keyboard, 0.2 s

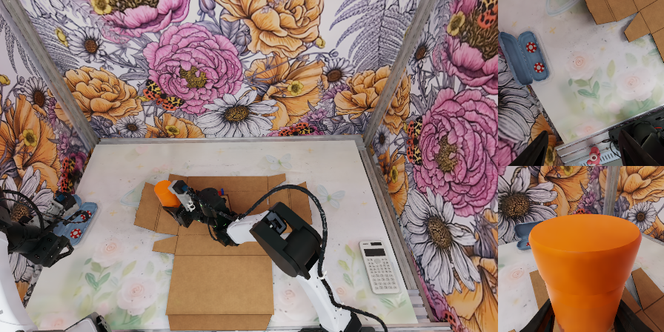R -247 777 493, -88 18 44, 45 3 89, 53. L -457 648 295, 3 95 32, 88 13 -46, 66. Camera 897, 0 77 63, 100 0 0

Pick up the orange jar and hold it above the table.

R> a13 f3 s16 q1 x41
